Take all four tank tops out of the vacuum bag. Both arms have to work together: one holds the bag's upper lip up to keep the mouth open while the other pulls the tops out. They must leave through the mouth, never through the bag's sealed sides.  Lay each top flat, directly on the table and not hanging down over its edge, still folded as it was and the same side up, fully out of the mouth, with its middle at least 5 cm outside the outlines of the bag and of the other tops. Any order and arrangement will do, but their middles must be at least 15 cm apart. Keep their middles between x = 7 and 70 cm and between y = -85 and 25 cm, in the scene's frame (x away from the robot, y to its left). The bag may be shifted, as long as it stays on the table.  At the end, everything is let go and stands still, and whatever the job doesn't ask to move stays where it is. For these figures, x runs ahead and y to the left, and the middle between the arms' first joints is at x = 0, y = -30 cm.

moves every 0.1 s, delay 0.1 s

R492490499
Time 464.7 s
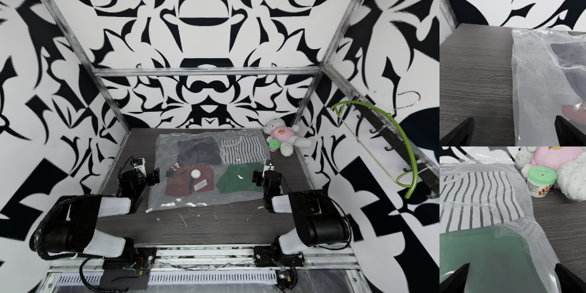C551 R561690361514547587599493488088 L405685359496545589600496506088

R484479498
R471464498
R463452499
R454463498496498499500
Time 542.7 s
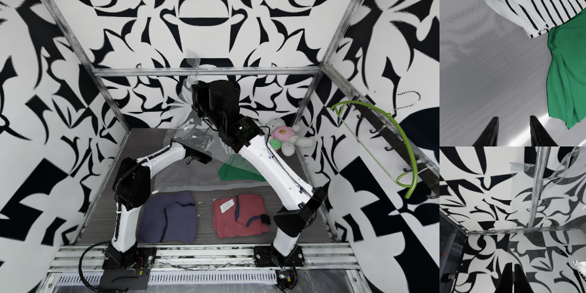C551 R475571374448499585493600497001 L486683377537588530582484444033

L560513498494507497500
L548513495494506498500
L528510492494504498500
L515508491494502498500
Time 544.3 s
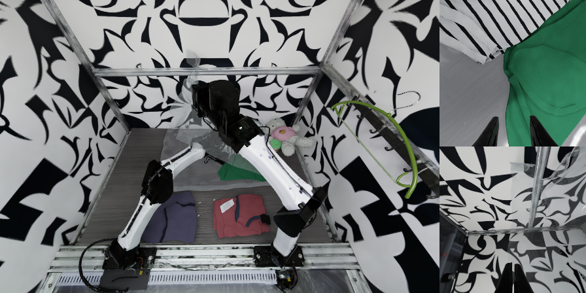C551 R475571374448499585493600497001 L506688378542588522576479438033

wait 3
L500507497
L499512495
L498514495
L499510496
L503501500503499498500
L504498502504499497500
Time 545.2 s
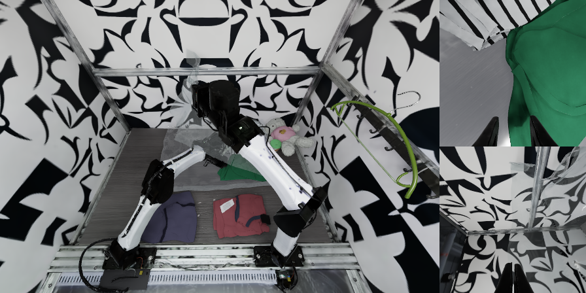C551 R475571374448499585493600497001 L505695375540590519576479439033

L503496501503499497500
L501498500
L500501498
L499504498
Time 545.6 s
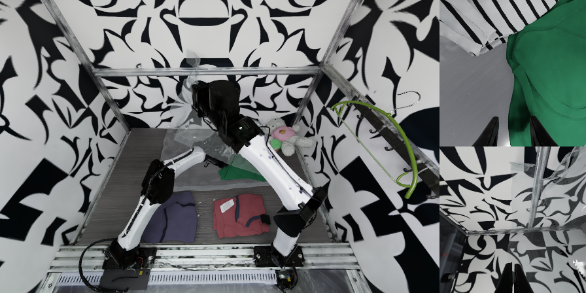C551 R475571374448499585493600497001 L506696377542588521576478438033

L498505497
L497505496
L496505495
L495505495499499502466
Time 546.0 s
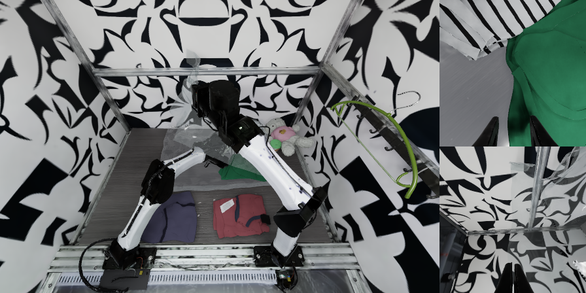C551 R475571374448499585493600497001 L507696377544587523575478438033

L495504495499499502466
L492506495499498504486
L492505495499498504492
L492505496499498504492
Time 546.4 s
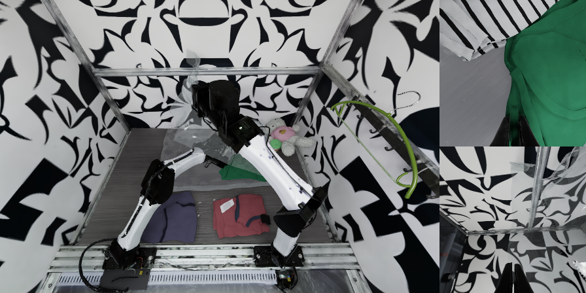C551 R475571374448499585493600497001 L508695377546586523575477438009

L494505497499499503492
L495504498499499503492
L496504498
L496504498
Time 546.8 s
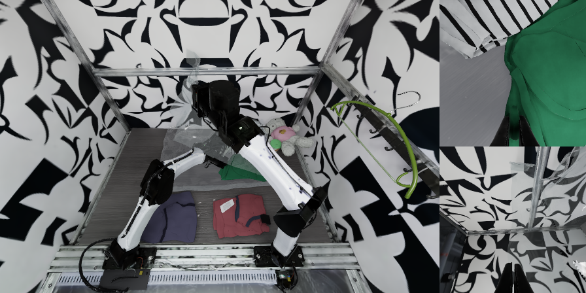C551 R475571374448499585493600497001 L507695376544586524575478438009

L496504498
L497504497
L497504497
L498504497
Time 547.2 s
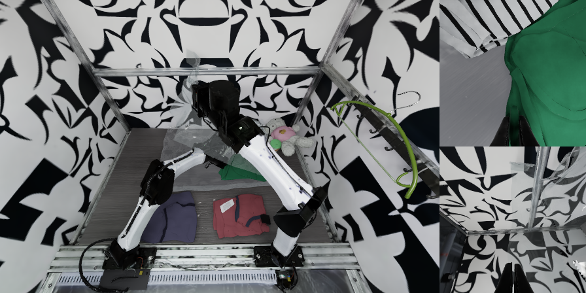C551 R475571374448499585493600497001 L507695376544587524576479438009

L498503497
L488496496
L478489496
L461487496
L449486500
L439486504501500497492
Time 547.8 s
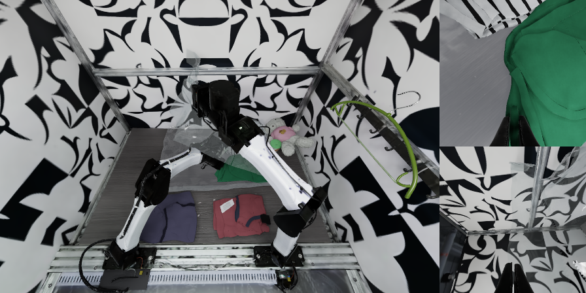C551 R475571374448499585493600497001 L499695373540589522577480439009

L437485508502500495492
L439486509504501494492
L442485510505501494492
L444485510506502494492
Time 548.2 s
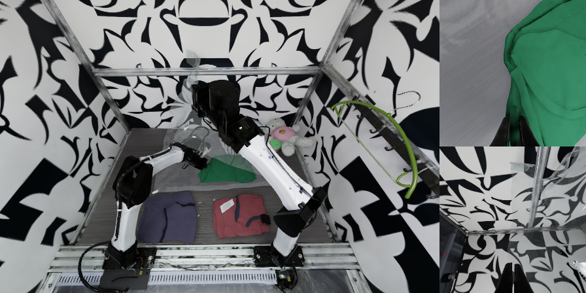C551 R475571374448499585493600497001 L475695372538591519580479443009

L444484510507502494492
L443484510508503494492
L442483511508503494492
L441483512508503495492
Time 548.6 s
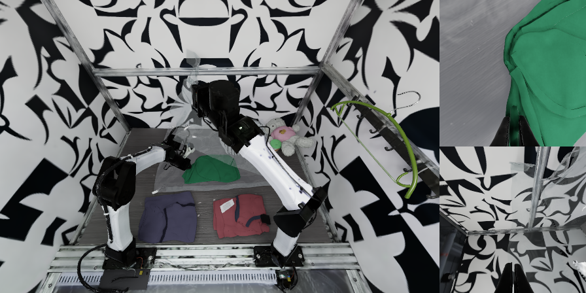C551 R475571374448499585493600497001 L453695371537591519581478446009

L441483511509503495492
L441482509509504495492
L441482509509504495492
L441481508509504495492
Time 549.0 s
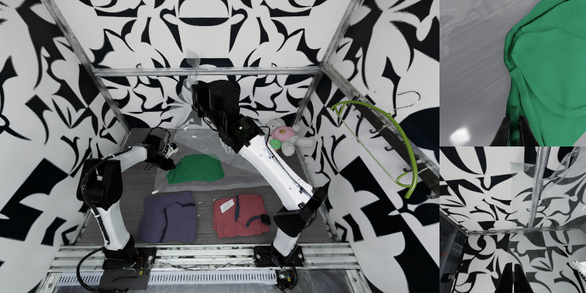C551 R475571374448499585493600497001 L430695370538591520582477448009

L442481507509505496492
L441481504510498497492
L440481503510491497492
L439481500511483498492
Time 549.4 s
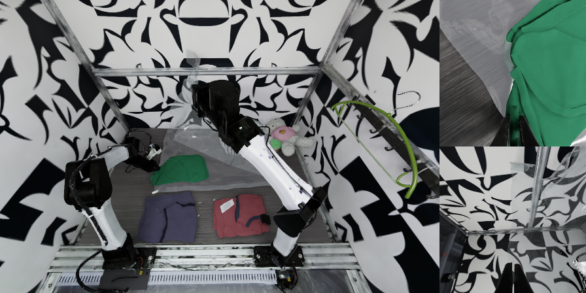C551 R475571374448499585493600497001 L409695367538590520584475452009

L438481499511479499492
L438481497512476500492
L436480499513474502492
L441480492513469503492
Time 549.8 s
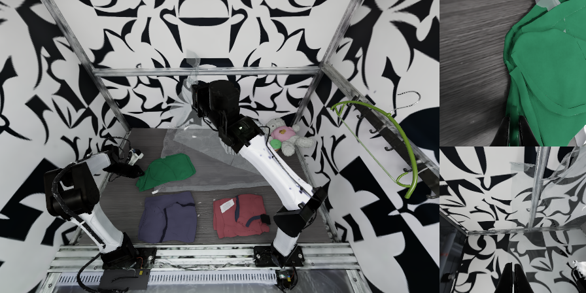C551 R475571374448499585493600497001 L389695358534590527593473474009

L447480487513466504492
L458480480513462505492
L463480478512460506492
L468480474512458507492
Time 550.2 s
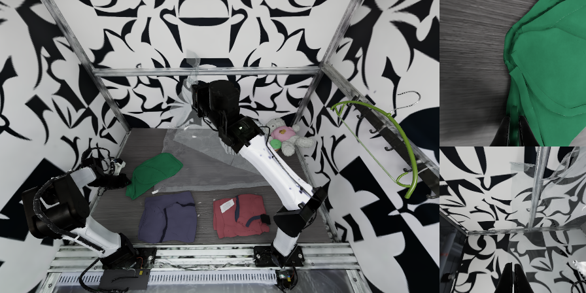C551 R475571374448499585493600497001 L377695344521591535597475508009

L469481472512456507492
L473482467512459507492
L476482463512462507492
L481483459511466507492
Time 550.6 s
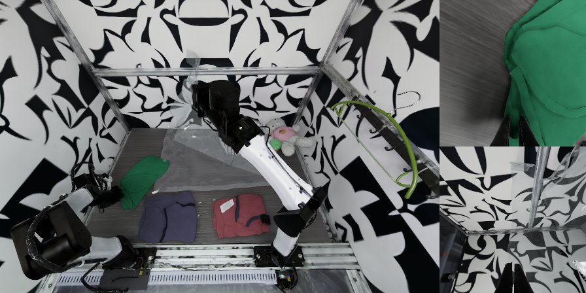C551 R475571374448499585493600497001 L374695325502592539586479546009

L485483457511468507492
L489484461510472506492
L491486465509475505492
L491491476508484504492
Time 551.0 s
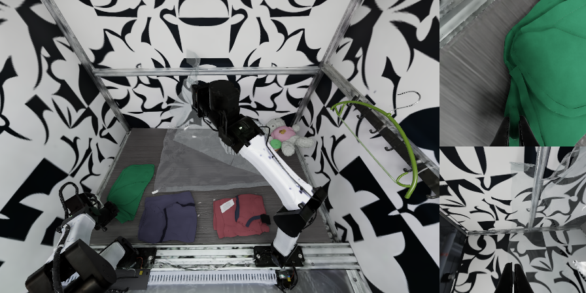C551 R475571374448499585493600497001 L374695306484591538567481572009

L491494483507490504492
L490492497507496504492
L490489508508501505492
L490487513508503506492
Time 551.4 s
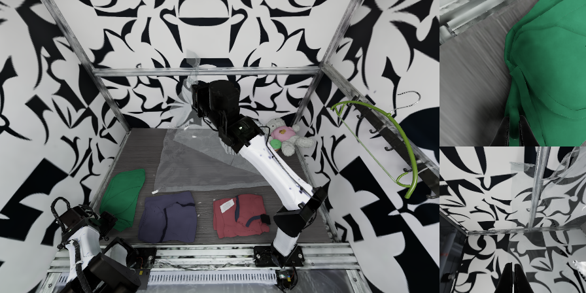C551 R475571374448499585493600497001 L374696296479591536556481581009

L490487514508503506492
L490487514508503506492
L490487514508503505492
L490487514507502505492
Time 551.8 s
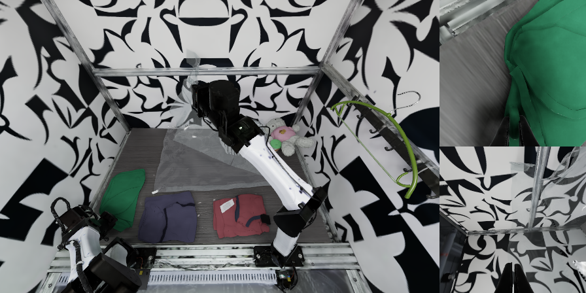C551 R475571374448499585493600497001 L374696296478591536556481581009

L490488513507502505492
L490488512506502505492
L491490509505501504492
L493492506503500503492
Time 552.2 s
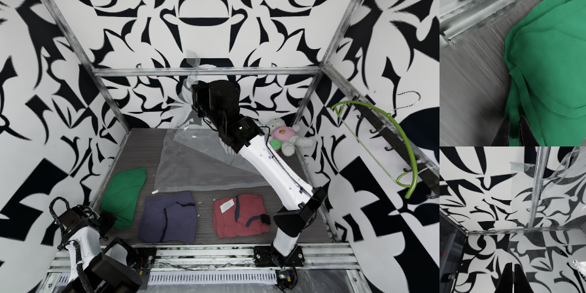C551 R475571374448499585493600497001 L373695298478589540558479579009

L495493504502500502492
L496495502
L498498501
hold
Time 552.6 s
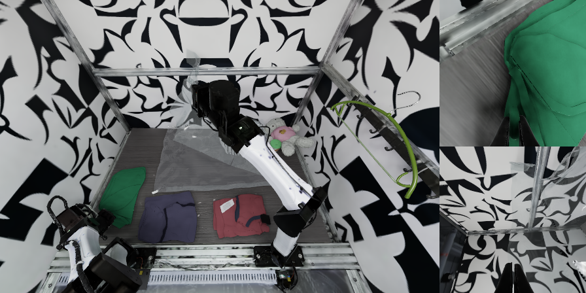C551 R475571374448499585493600497001 L372693300476587542559478578009

hold
hold
L500488501499499500526
L500475503499499500526
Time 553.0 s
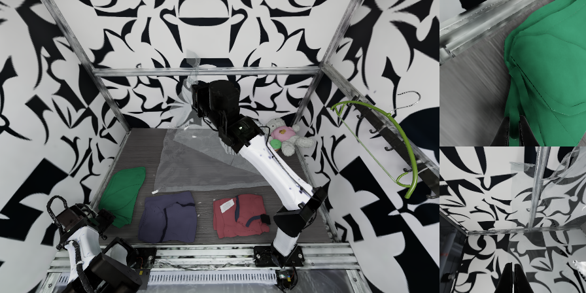C551 R475571374448499585493600497001 L372693300476587543559478578012

L505462516500501500519
L513460525499503499500
L526476540498507497500
L531491550498508497500
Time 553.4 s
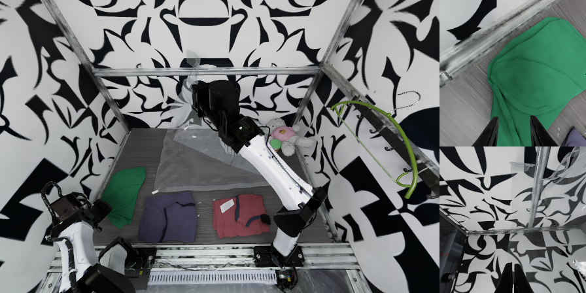C551 R475571374448499585493600497001 L372678309475583549566477572034

L532504557498508497500
L527503562501507500500
L521494569505507503500
L519488574508507505500
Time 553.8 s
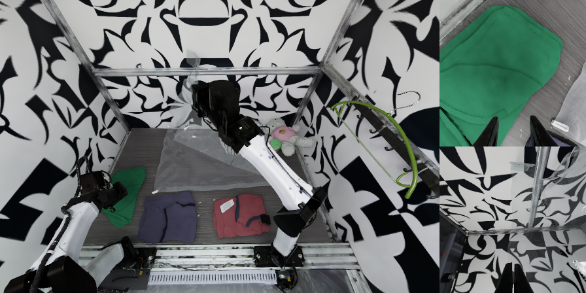C551 R475571374448499585493600497001 L385679328489586549577476559034

L520487577509508505500
L524490576508510505500
L530492572508511504500
L536494569507513504500
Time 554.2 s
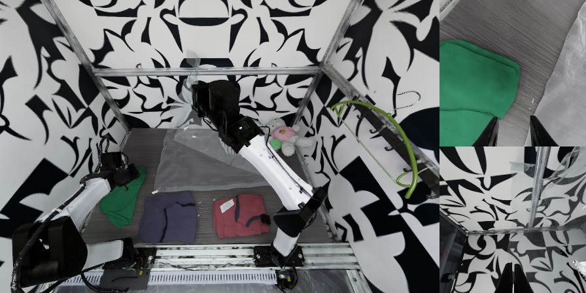C551 R475571374448499585493600497001 L394676353494582556585475546034

L544497561508510504500
L550500556508507504500
L557503546508503503500
L559504541508500503500
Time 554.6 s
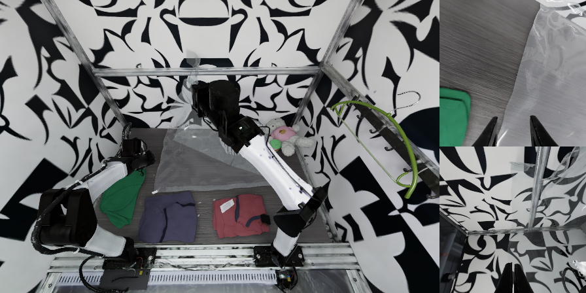C551 R475571374448499585493600497001 L410675373501578563592474531034

L561505535508497502500
L561507531509495502500
L562508529509494502500
L561509528509494502500
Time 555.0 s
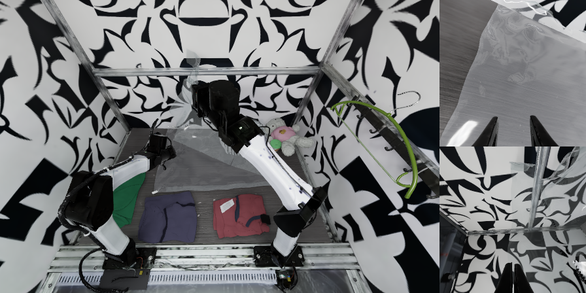C551 R475571374448499585493600497001 L434677384503573569593473524034

L561508529509494502500
L560508529509494502500
L561509527509494502500
L561510526508494502500
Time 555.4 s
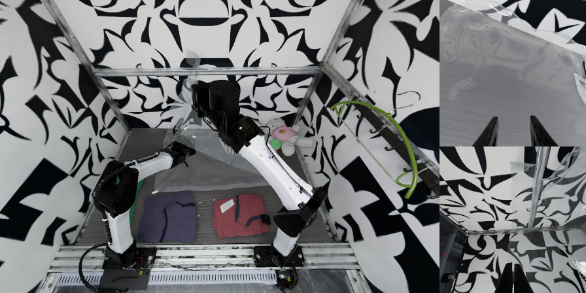C551 R475571374448499585493600497001 L458679393504566575594471520034

L560513522507494503500
L560515519506494503500
L555520512503494504500
L552524507499494505500
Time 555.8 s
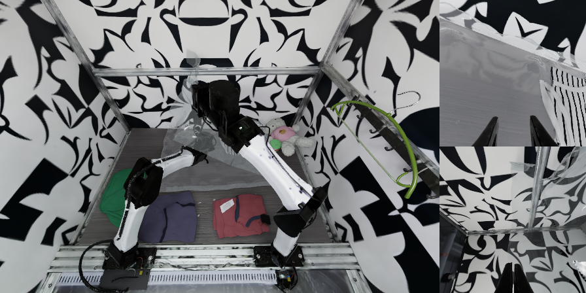C551 R475571374448499585493600497001 L482679402506557582593467517034

L549528503497494506500
L547530500496494506500
L535532495494495507500
L524534492493495508500
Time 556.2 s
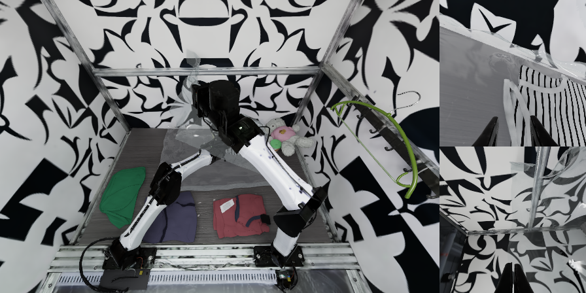C551 R475571374448499585493600497001 L504680407507554584592464515034

L505533490493495509500
L493532489493495510500
L486533488491495511500
L487526493494495509500
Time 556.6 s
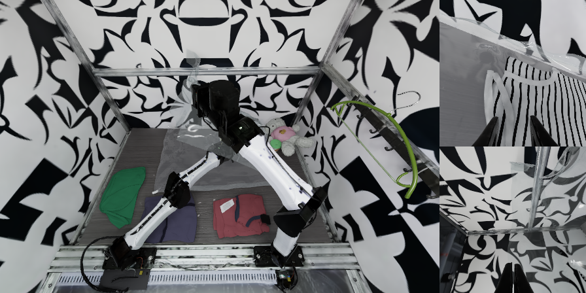C551 R475571374448499585493600497001 L511682406506555583592465516034

L490522495496496507500
L491522495496496507500
L493520496497497506500
L496513497498498504500
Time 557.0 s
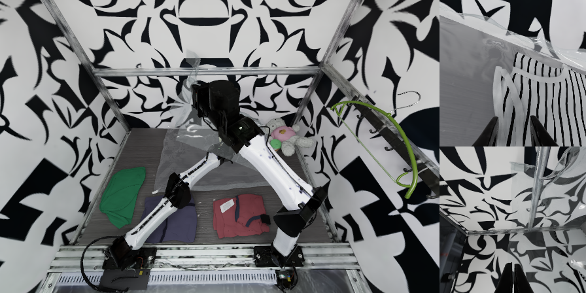C551 R475571374448499585493600497001 L509686405501558582593470519034

L499504499
L501497500
L502494501
L502495501
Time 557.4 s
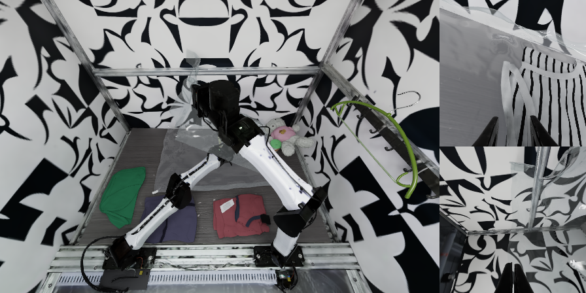C551 R475571374448499585493600497001 L508689405498559581594474521034

L501498501
L501499501
hold
L502499501
hold
hold
hold
L501499501
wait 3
L502507503500501497500
L503513505500501496500
L504515505500502496500
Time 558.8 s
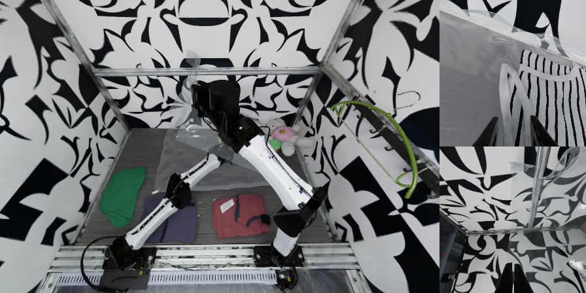C551 R475571374448499585493600497001 L508688405499558581594472521034

L503518504499502497500
L501517504499502497500
L500515504499501497500
L498514502
